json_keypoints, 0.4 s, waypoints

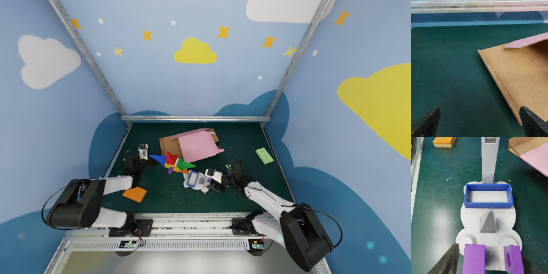R 207 -92 81, 18 78 -60, 97 -23 -2, 53. L 388 289 79, 90 -5 -44, -5 -100 2, 92. Camera -52 -56 800, 63 -2 -78, -1 -100 2
{"right": {"points": [185.8, -186.3, 152.0, 171.9, -83.8, 81.1, 242.7, -100.8, 80.0]}, "left": {"points": [280.4, 295.1, 131.6, 385.3, 233.1, 79.7, 390.6, 345.1, 77.8]}}

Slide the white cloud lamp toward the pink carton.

{"right": {"points": [187.3, -184.3, 147.0, 174.7, -81.1, 76.7, 246.0, -99.2, 75.8]}, "left": {"points": [280.4, 295.1, 131.6, 385.3, 233.0, 79.8, 390.6, 345.1, 77.9]}}
